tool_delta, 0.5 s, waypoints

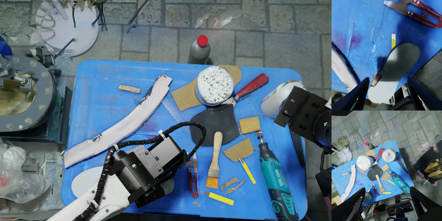R 259 547 99, 7 94 35, 89 10 -45, 94. L -56 768 -5, 0 100 1, 41 1 -91, 78. Camera 826, 0 98 20, 100 0 0

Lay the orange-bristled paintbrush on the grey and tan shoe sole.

R526498530493494533500 L559513495500499461491
